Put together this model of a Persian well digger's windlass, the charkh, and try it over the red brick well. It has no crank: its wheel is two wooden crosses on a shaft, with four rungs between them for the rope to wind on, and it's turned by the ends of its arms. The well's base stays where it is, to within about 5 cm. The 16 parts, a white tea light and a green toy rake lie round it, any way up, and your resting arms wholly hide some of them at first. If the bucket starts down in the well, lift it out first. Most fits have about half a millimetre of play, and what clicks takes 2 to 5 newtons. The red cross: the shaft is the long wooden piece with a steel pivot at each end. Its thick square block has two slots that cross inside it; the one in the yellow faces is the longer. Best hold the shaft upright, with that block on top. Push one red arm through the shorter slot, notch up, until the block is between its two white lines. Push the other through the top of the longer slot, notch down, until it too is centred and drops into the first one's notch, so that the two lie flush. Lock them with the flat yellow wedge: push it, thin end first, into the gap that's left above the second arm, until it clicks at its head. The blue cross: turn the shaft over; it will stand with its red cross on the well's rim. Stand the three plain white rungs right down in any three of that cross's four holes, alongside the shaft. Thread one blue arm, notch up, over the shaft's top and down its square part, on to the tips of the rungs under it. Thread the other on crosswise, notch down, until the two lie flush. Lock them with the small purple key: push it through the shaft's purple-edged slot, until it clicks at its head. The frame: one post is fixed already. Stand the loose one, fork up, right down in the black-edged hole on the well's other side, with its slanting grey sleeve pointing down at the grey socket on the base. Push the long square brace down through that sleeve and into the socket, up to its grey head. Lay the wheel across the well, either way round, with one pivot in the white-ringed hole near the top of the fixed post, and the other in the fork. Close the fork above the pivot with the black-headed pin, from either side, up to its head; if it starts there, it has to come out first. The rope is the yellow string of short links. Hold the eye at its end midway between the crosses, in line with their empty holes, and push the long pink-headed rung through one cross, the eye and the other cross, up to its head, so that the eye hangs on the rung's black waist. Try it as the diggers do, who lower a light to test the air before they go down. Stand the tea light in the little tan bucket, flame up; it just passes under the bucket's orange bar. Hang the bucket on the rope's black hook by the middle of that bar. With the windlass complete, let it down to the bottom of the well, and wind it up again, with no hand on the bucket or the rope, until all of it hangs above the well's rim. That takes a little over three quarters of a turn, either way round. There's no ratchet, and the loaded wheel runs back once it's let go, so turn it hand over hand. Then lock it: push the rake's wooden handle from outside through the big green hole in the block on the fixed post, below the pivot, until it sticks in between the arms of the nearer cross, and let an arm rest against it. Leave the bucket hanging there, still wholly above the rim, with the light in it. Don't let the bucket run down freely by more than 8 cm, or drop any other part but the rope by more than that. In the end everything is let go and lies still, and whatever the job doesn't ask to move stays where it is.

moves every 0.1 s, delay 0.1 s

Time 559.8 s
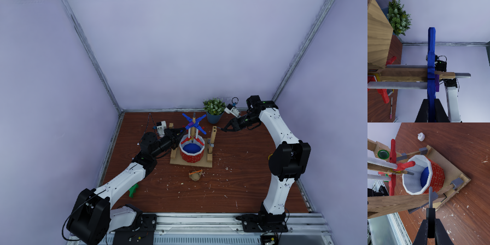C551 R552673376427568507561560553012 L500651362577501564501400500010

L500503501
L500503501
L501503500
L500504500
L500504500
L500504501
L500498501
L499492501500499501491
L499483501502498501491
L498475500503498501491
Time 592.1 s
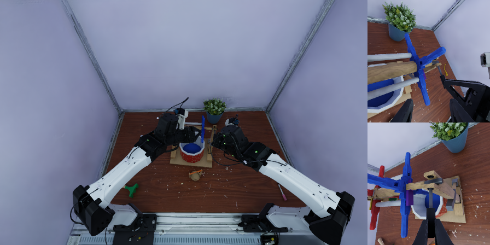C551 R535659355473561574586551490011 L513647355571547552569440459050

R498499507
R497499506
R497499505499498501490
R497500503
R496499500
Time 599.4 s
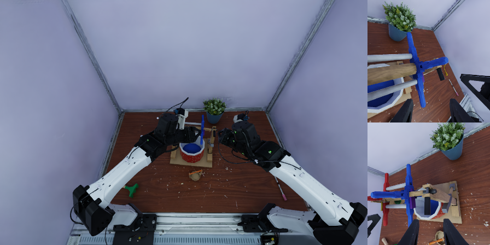C551 R543650354474558577585551490035 L513647355571547552569440459050

R530536498495498490500
R532539500495497490500
R520527501497496494500
R517524502498495495500
R519525503499495495500
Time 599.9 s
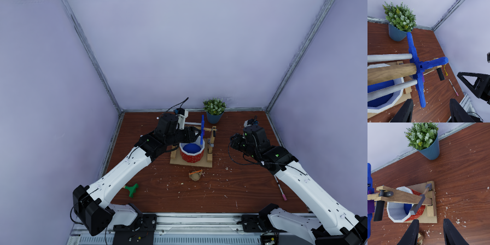C551 R558661353484565574590540484035 L513647355571547552569440459050

R526531504499496494500
R520525503499496495500
R518524503500495496500
R520525503500495496500
R527530502499496495500
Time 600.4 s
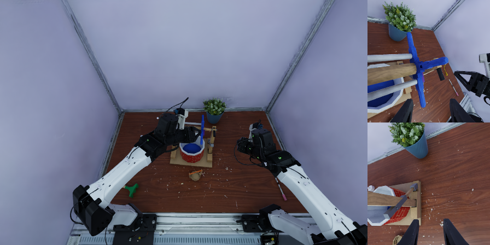C551 R570670353489568573593533484035 L513647355571547552569440459050

R519524502500495496500
R517523501500494496500
R520524501500494496500
R526529500500495495500
R519525500500495496500
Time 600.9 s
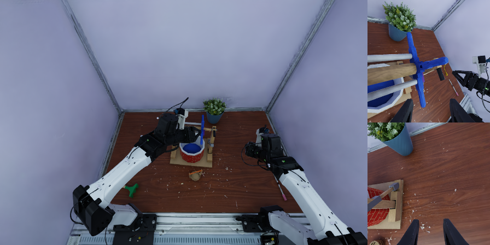C551 R583680353495570571595525482035 L513647355571547552569440459050

R518524498500494496500
R521522498501493496500
R527526497501494495500
R519523497500494496500
R517522497501493496500
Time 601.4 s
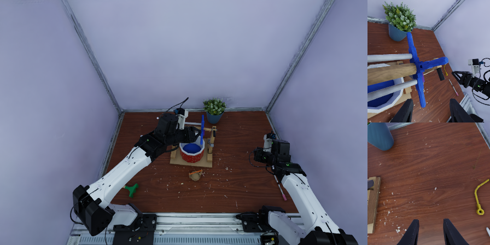C551 R596689350501572570597517480035 L513647355571547552569440459050

R520522496501493496500
R527527493501494496500
R519522495501494497500
R517523495501493496500
R519524494501493496500
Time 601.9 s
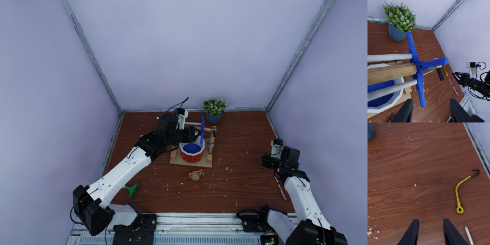C551 R608697347506572569598510480035 L513647355571547552569440459050

R524529491501494496500
R518524493501494497500
R513522496502493497500
R511520499503493497500
R511522498502493498500
